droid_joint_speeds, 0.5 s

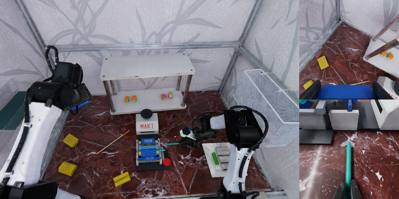R joints -4 118 58 -34 -56 -96, 312 -182 14, 0 83 -55, 100 0 0, 7. L joints -9 85 109 -73 -23 -36, 351 305 372, 66 27 -70, 50 -86 14, 75. Camera -116 22 828, 70 -4 -72, -6 -100 0

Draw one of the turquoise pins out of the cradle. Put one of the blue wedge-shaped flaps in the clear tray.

[0.00, 0.00, -0.01, 0.02, 0.00, 0.01, 1.00, 0.72, 0.15, 0.48, 0.02, 0.15, 0.10, 0.27]
